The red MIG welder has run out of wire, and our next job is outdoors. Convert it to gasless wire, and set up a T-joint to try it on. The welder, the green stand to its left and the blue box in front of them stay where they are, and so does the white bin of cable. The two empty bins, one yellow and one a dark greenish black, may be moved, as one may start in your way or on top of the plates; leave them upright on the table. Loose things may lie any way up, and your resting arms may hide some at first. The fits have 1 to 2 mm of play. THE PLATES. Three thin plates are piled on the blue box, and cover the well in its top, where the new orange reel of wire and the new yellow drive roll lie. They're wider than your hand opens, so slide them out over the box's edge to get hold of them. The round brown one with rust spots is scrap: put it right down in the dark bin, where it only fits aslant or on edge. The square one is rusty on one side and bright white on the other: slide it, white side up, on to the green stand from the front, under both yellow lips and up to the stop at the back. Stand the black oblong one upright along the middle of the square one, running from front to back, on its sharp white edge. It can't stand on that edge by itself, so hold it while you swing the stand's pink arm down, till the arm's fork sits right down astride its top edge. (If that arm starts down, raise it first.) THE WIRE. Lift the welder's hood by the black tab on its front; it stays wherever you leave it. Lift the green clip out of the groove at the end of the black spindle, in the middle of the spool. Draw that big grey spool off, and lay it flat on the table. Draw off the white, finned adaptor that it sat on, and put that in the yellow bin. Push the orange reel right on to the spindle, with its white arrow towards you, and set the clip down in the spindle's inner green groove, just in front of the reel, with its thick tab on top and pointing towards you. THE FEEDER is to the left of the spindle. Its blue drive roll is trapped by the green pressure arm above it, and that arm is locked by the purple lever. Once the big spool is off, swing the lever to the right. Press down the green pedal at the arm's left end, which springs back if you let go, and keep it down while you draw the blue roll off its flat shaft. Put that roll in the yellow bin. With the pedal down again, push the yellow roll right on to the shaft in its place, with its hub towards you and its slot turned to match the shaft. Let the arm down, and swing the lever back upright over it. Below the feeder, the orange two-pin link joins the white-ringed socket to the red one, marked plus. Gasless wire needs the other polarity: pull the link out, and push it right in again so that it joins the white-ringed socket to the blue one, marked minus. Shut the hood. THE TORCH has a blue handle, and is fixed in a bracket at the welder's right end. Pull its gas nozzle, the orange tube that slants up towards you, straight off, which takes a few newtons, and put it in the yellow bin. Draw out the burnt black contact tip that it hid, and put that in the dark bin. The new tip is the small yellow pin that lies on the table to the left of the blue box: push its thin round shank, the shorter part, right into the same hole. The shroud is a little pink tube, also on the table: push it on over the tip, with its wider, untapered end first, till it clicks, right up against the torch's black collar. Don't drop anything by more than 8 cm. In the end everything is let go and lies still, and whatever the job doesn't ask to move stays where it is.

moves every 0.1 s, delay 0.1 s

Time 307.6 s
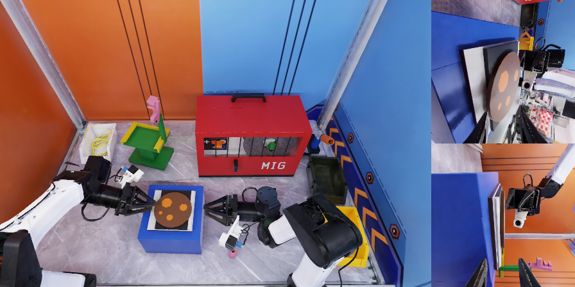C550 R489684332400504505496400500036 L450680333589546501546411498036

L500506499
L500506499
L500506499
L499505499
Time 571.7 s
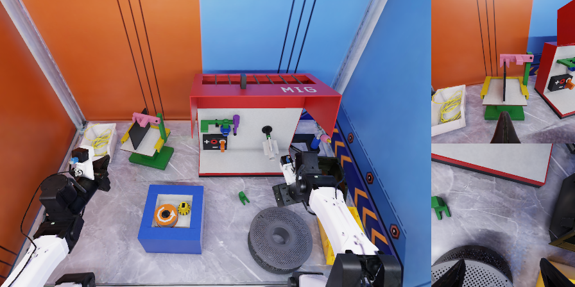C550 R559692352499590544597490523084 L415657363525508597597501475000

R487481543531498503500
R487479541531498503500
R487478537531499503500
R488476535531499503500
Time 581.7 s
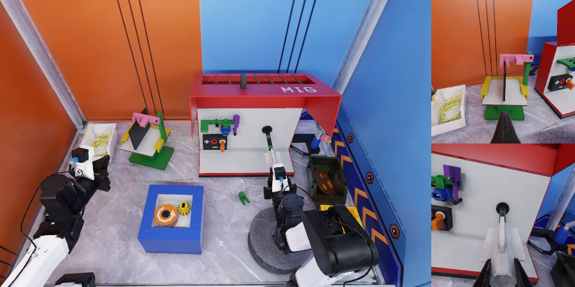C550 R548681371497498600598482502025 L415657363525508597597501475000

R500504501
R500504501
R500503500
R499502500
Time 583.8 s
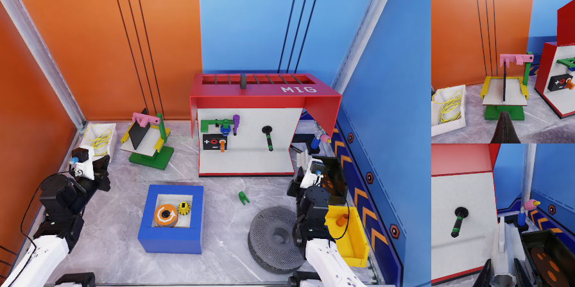C550 R571671363522513597597505477025 L415657363525508597597501475000

R532499491487513512490
R530500488486513513490
R528499486486513513490
R527500482486513513490
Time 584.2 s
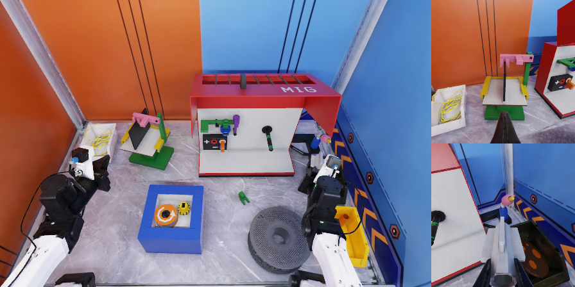C550 R582670362533527590592511463025 L415657363525508597597501475000

R526502479485513512490
R524504476484513513490
R522505474484513513490
R519507471483513513490
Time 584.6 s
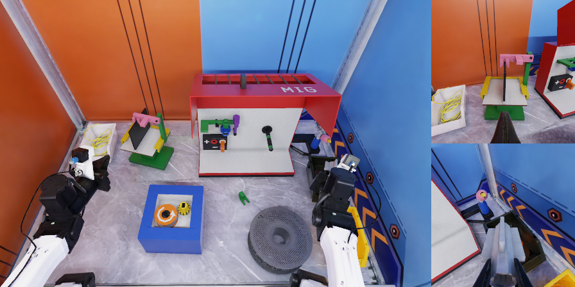C550 R591669357542542580584514448025 L415657363525508597597501475000

R516511468481512514490
R513513465480512515490
R510512463480512515490
R505513460479511516490
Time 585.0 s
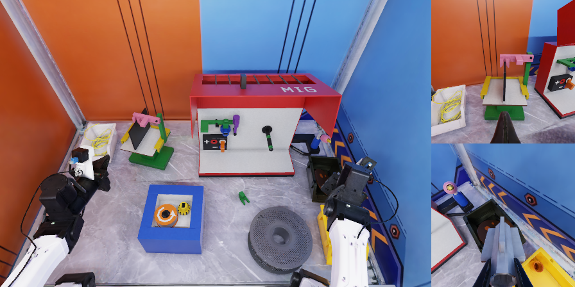C550 R598671349547559566575513435025 L415657363525508597597501475000

R502514458479511516490
R497514455478511517490
R493514453478510518490
R489516451478509519490
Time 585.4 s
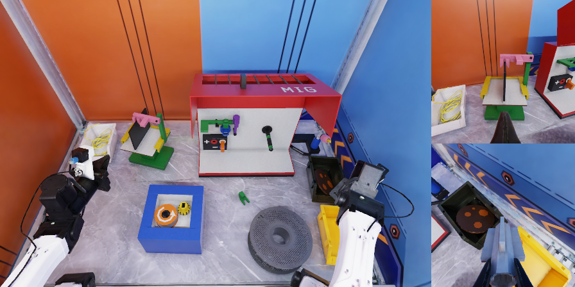C550 R601673339545575548566509425025 L415657363525508597597501475000

R487518450477509519490
R485526455479508518490
R485531461481506516490
R489536473487504512490
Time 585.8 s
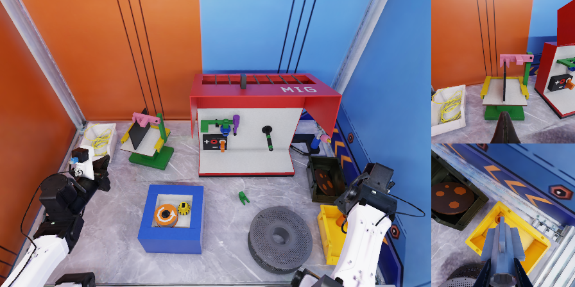C550 R601678327537588530558503418025 L415657363525508597597501475000

R492540482491503509490
R493534489494502507490
R498526496497501504490
R501520500
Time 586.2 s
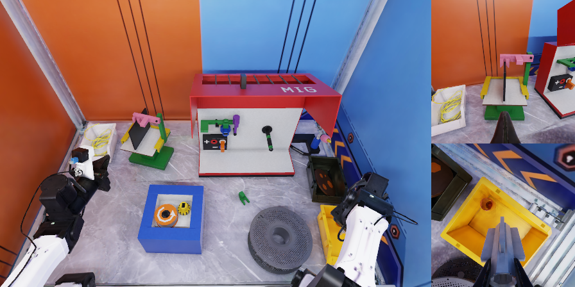C550 R599689323530593520555500417025 L415657363525508597597501475000

R501520499
R500519498
R499515497
R499512497
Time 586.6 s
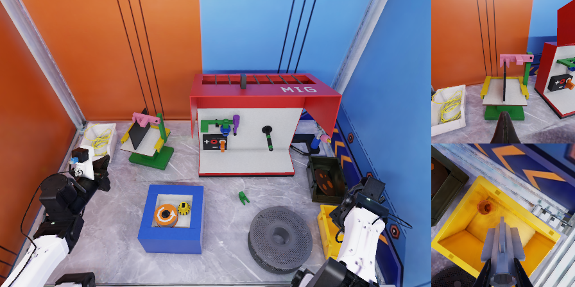C550 R600695324531593521555501416025 L415657363525508597597501475000

R498512496
R497512495498500502490
R497513495497500503490
R497513495497500503490
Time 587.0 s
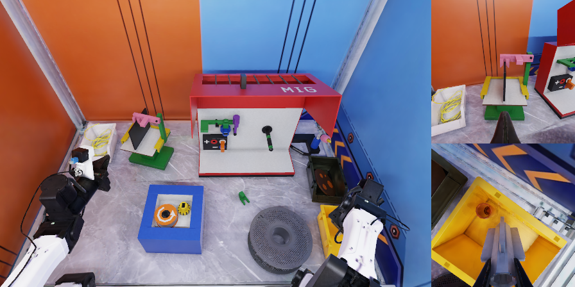C550 R601697324531592522555501416025 L415657363525508597597501475000

R497510495497500503490
R496508494498500502490
R495505493498500502490
R495504493497500503490
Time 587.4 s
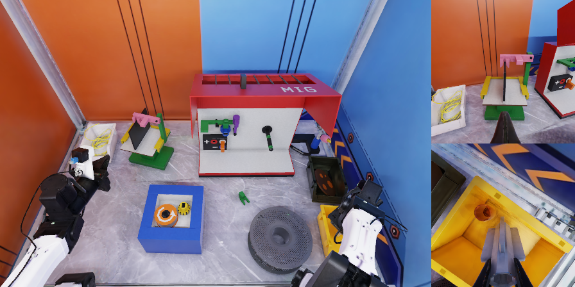C550 R602699325531592522555501416025 L415657363525508597597501475000

R495503493497500503490
R495503493497500503490
R495503493497500502490
R495502494497500502490
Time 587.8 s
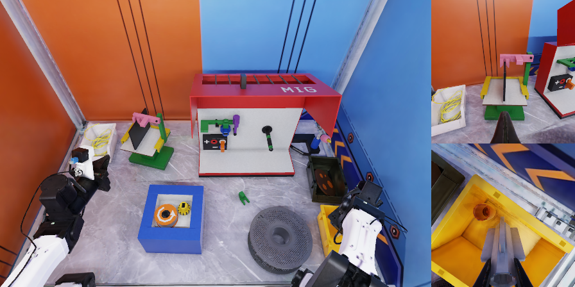C550 R602700325531593522554501416025 L415657363525508597597501475000

R496502495
R497501496
R499500498
hold
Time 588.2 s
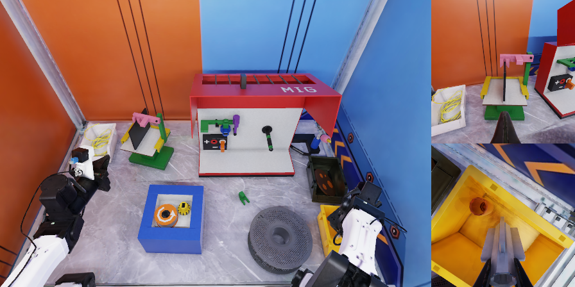C550 R600700323529594519554500416025 L415657363525508597597501475000

hold
hold
hold
R501499501501500500517
R501499501501500500517
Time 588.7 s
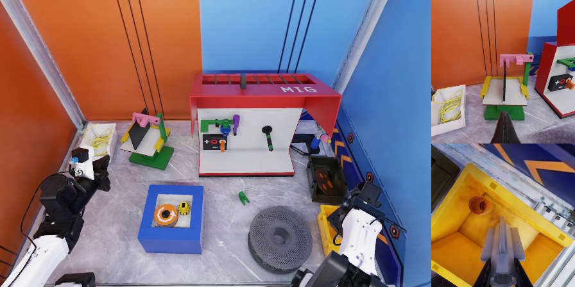C550 R600700323529594519554500416026 L415657363525508597597501475000

R500500501500500500513
hold
hold
hold
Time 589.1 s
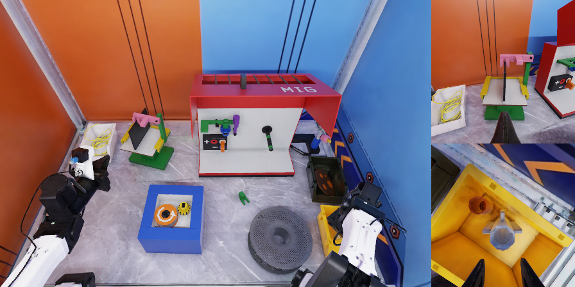C550 R600700323529594519554500416041 L415657363525508597597501475000

R498488500
R496476499500499500500
R494464498
R493458497
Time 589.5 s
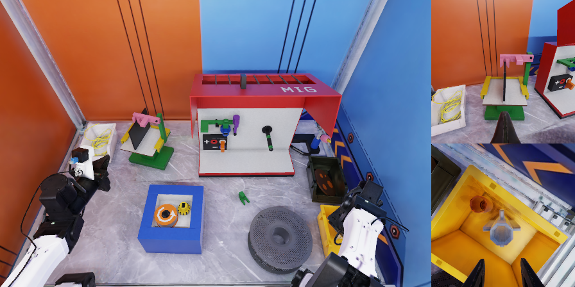C550 R600697323529594519555500416041 L415657363525508597597501475000

R484462499499493500500
R477468501496488501500
R471477506494482501500
R470483509493478501500
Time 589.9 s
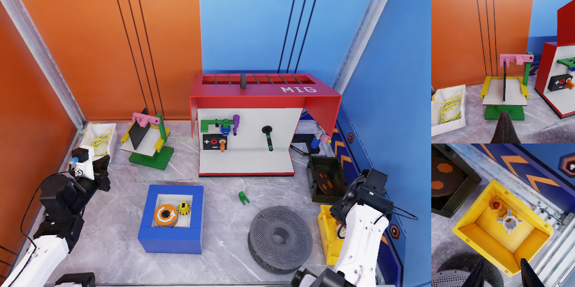C550 R596684325529593523561501421041 L415657363525508597597501475000

R470488509493476500500
R470490510493475499500
R470490511494474499500
R470489511494474499500
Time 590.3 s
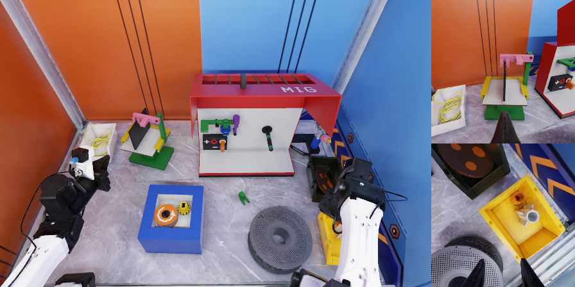C550 R587680329524594526579497439041 L415657363525508597597501475000

R471489511494474498500
R470490510494473498500
R469491509495473498500
R469491508495474498500
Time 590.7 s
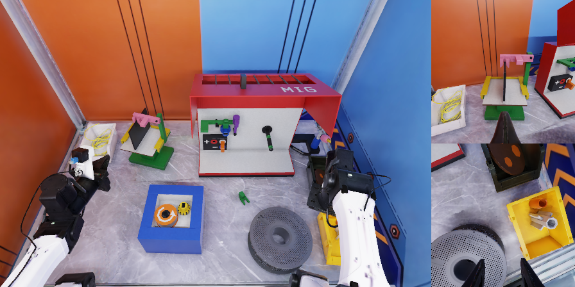C550 R577677333518594528593493463041 L415657363525508597597501475000

R468490508495474498500
R467490508494474498500
R467491506494473498500
R467492505494473498500
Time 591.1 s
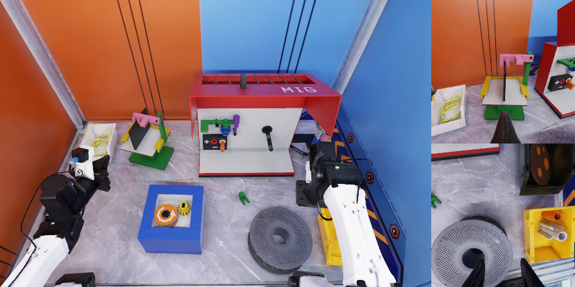C550 R567674337513595529599489491041 L415657363525508597597501475000

R469493503495475498500
R472493502495478498500
R476494501496482498500
R485496500497488499500
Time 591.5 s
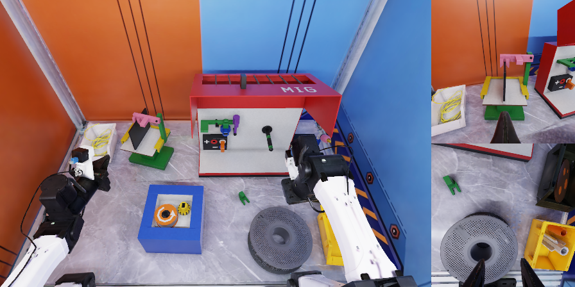C550 R558672339509596528598487514041 L415657363525508597597501475000

R488497499497490499500
R489498499497491499500
R487497500497491499500
R488497500497491500500
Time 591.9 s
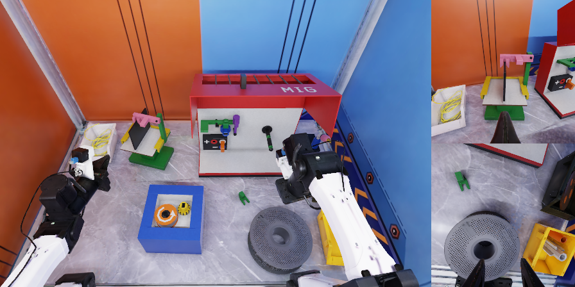C550 R553671339507596527596486525041 L415657363525508597597501475000

R489497500497492500500
R490497499498492500500
R488498499498492499500
R491498499498494500500
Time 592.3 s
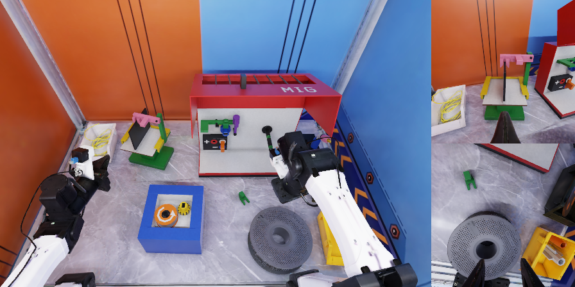C550 R550670339505596527593485534041 L415657363525508597597501475000

R494498499498496500500
R498499499
R498499499
R498499499
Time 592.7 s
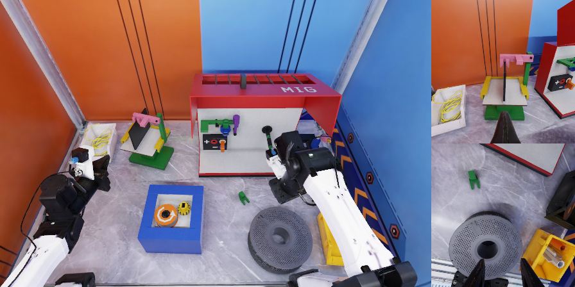C550 R548670339505596527592485537041 L415657363525508597597501475000

R498499499
hold
hold
R487498500498492499500
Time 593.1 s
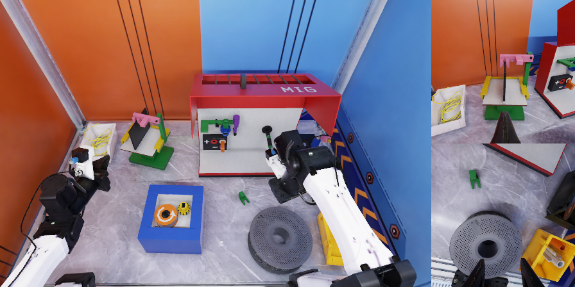C550 R548670339504596526591486538041 L415657363525508597597501475000

R475496502498484498500
R466495502497478497500
R464496501497476497500
R465496500497475497500
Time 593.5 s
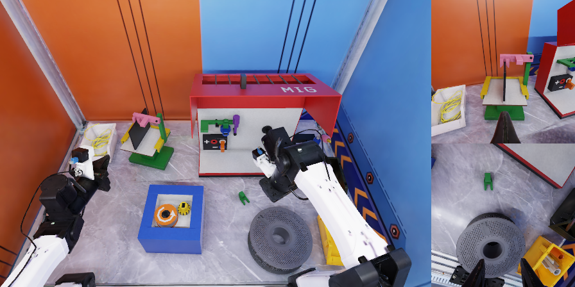C550 R541669340502597525585485550041 L415657363525508597597501475000

R464497499497475497500
R463497498497475497500
R462498497497475497500
R461499496497474496500
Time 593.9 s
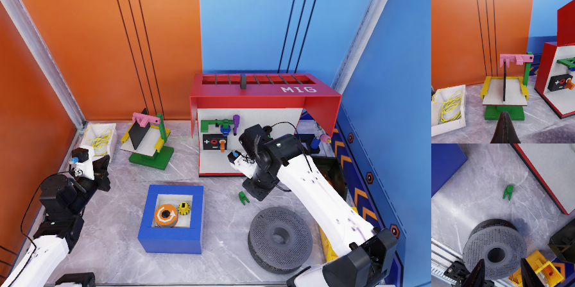C550 R527667340498598522565485574041 L415657363525508597597501475000

R461500496497474496500
R460501495497474496500
R460502494497475496500
R460503493497475497500
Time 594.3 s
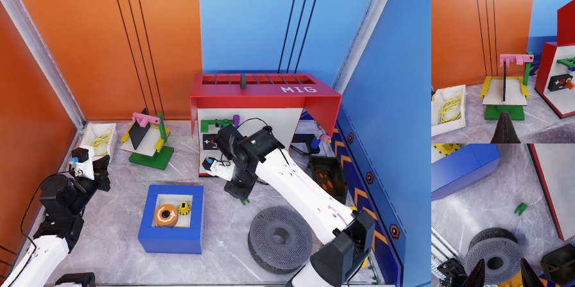C550 R512667339496598519542485590041 L415657363525508597597501475000

R459504492497475497500
R473504494497482497500
R473505493498482497500
R470506492498481497500
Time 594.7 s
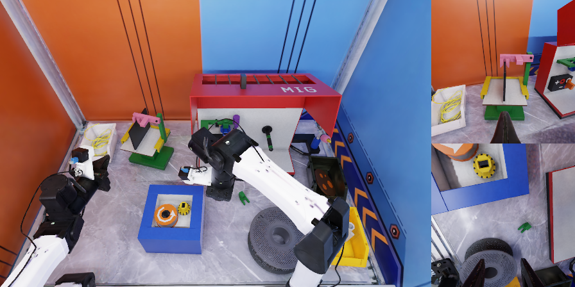C550 R499668337494599515518486597041 L415657363525508597597501475000

R475505494498484498500
R470508493498482498500
R469509493497481497500
R473507495498484498500
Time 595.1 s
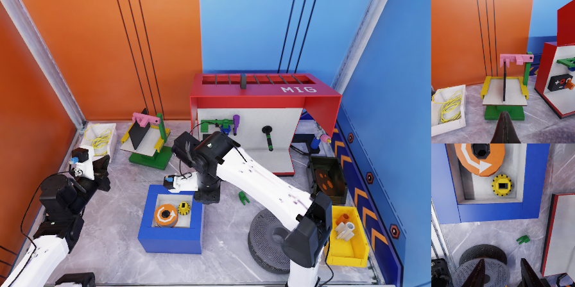C550 R489669335493599513500487599041 L415657363525508597597501475000

R469511493498482498500
R468513491498481497500
R471510493498483498500
R469514493498483498500
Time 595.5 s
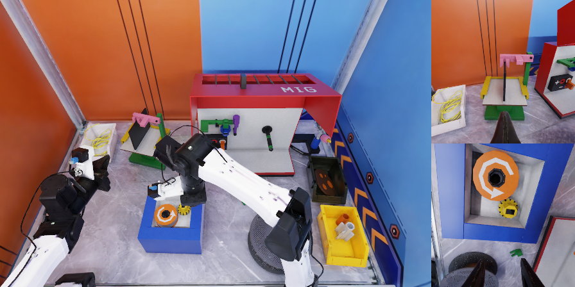C550 R478671334491599511482487597041 L415657363525508597597501475000

R473515494498483498500
R473514495498484498500
R483511496498488498500
R487510496498490498500
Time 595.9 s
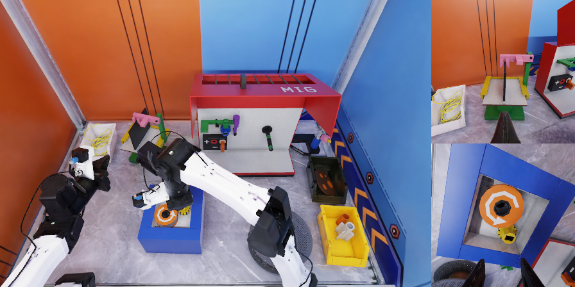C550 R468675333490599509466488593041 L415657363525508597597501475000

R490509497498491498500
R488509498499492499500
R489511497498492498500
R492511496498493498500
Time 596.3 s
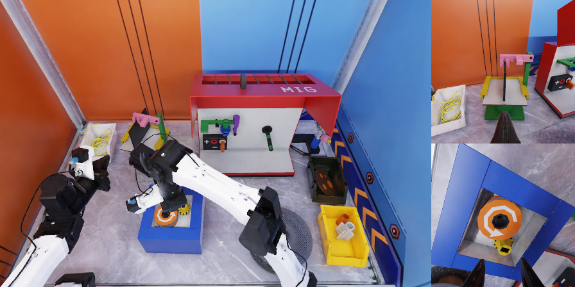C550 R464676332490599508458488590041 L415657363525508597597501475000

R494508497498496499500
R496507498499496499500
R494507498499496499500
R492508499499496499500
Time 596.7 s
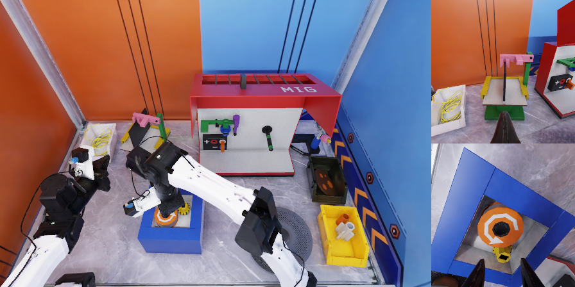C550 R462678332490599507453489588041 L415657363525508597597501475000

R492509499499496499500
R496508498498497499500
R499506498498498499500
R500504499
